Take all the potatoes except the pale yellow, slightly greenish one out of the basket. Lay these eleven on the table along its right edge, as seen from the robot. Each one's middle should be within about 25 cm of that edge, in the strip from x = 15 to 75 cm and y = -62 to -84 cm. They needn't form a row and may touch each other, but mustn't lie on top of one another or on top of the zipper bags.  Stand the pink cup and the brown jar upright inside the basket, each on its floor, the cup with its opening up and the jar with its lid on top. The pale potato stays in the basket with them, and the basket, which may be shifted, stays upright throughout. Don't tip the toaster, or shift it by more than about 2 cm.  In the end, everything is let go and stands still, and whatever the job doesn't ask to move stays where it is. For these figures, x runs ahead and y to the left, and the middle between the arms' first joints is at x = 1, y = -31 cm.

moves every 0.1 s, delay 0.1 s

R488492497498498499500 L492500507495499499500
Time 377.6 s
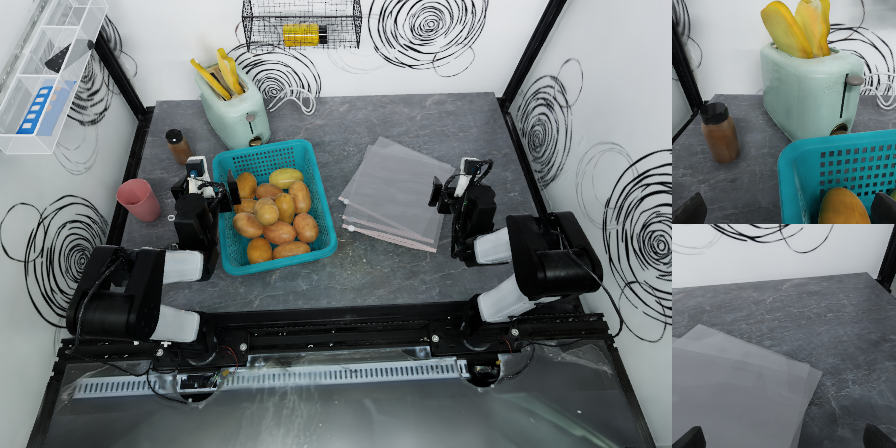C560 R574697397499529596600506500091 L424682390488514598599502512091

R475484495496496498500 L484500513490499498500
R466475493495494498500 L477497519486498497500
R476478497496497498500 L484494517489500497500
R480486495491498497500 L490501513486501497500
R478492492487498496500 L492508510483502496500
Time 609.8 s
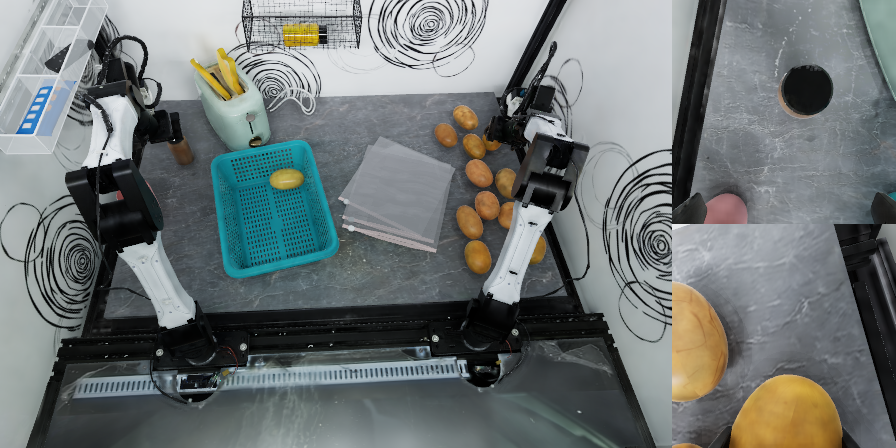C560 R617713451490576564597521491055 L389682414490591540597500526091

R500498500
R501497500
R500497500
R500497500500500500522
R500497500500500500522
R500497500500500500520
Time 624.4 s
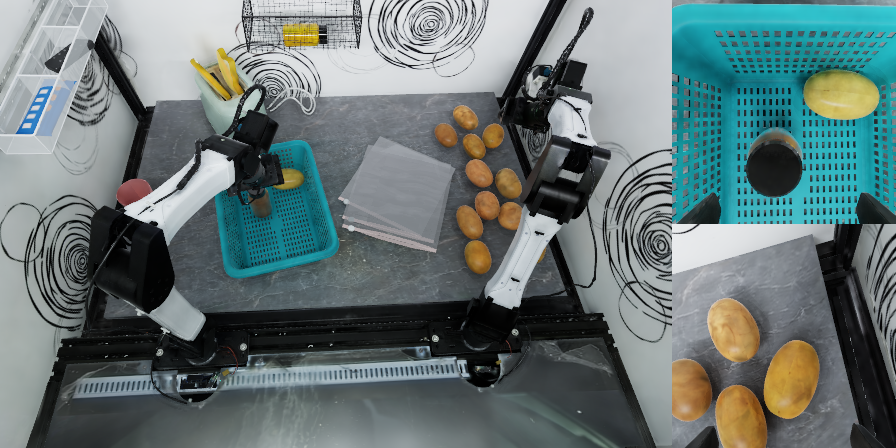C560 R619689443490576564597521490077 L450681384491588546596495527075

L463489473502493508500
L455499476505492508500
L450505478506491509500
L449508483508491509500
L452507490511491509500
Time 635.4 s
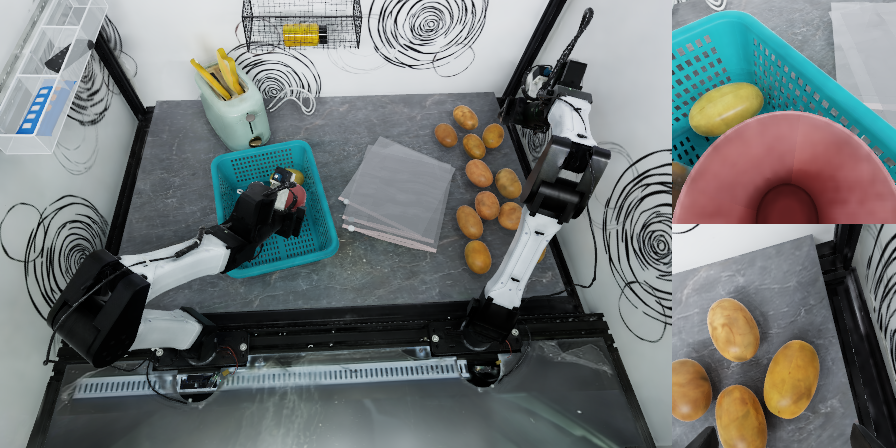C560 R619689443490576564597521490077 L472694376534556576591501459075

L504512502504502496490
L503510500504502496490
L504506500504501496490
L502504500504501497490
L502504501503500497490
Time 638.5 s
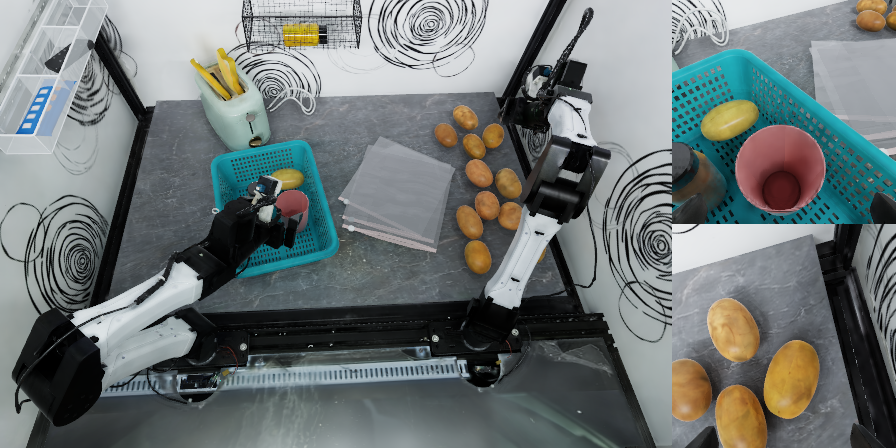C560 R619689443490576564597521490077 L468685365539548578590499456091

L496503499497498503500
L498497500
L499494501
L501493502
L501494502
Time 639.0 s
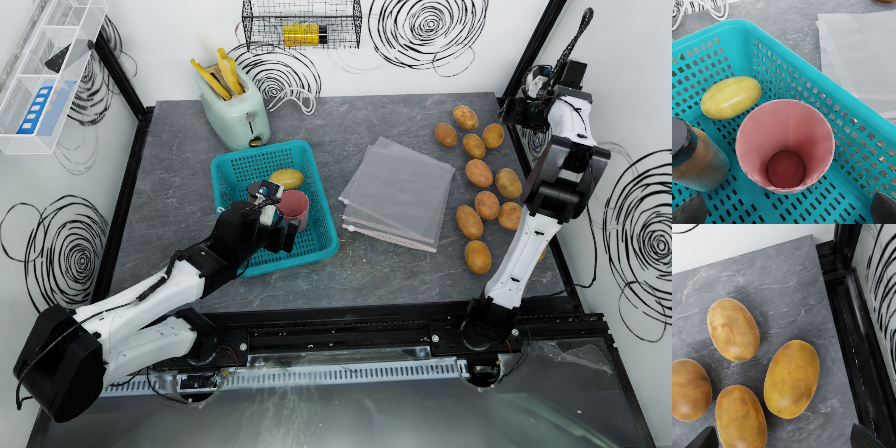C560 R619689443490576564597521490077 L467687365537552577590500457091

L501496501
hold
hold
hold
hold
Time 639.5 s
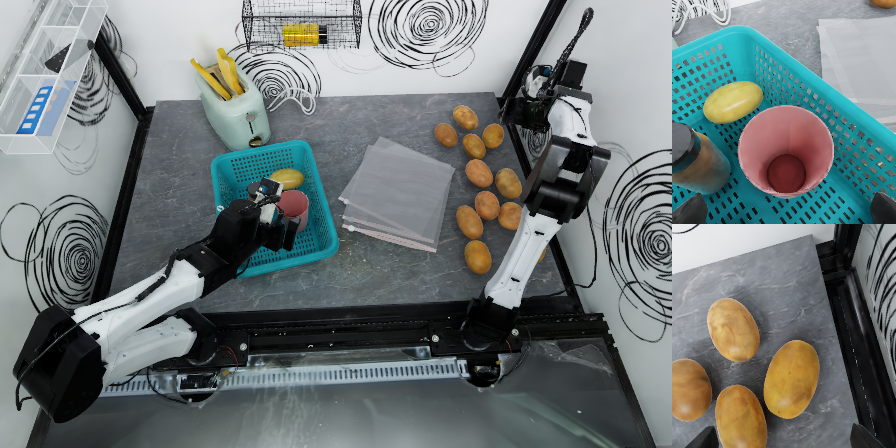C560 R619689443490576564597521490077 L467686365537552578590500457091

hold
hold
hold
hold
hold
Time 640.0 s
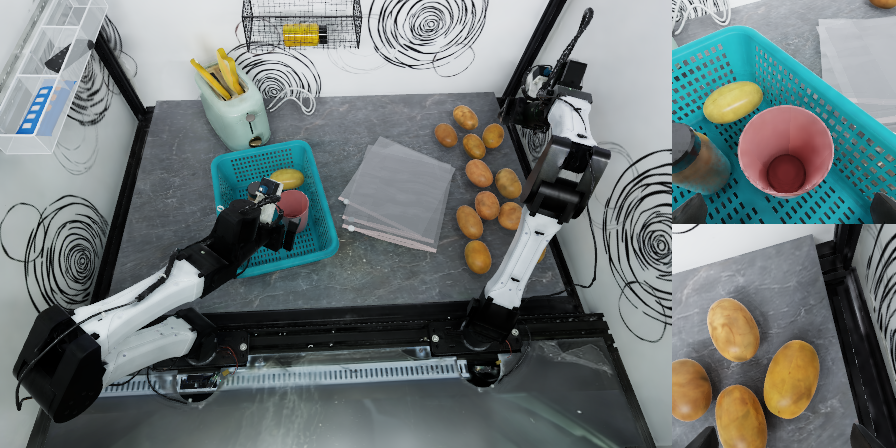C560 R619689443490576564597521490077 L467686365537552577590500457091

hold
hold
hold
hold
hold
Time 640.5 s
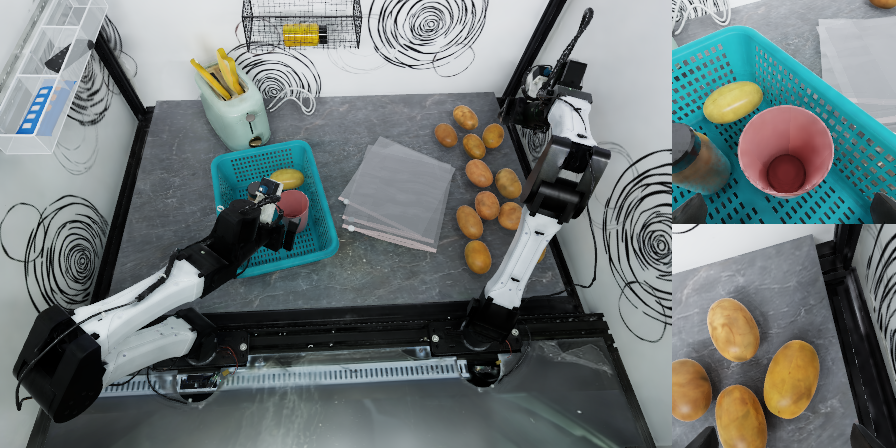C560 R619689443490576564597521490077 L467686365537552577590500457091

done
